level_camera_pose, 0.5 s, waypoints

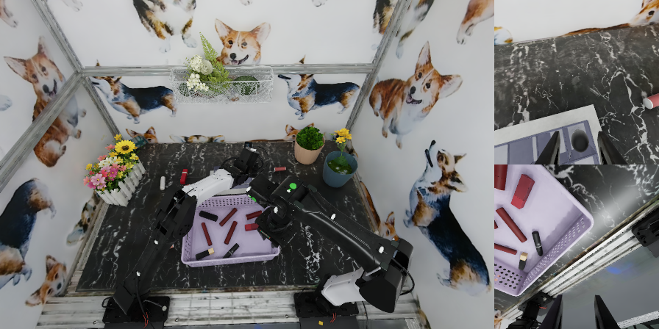R 69 675 267, -14 99 -7, 73 5 -68, 30. L 5 804 665, 14 63 77, 99 -1 -17, 36. Camera 889, 0 77 64, 100 0 0
R517669317486599493573505432030 L501701416514563577599499483036

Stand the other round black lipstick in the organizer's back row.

R512676320489599490574502432029 L500691417514563577599499483036
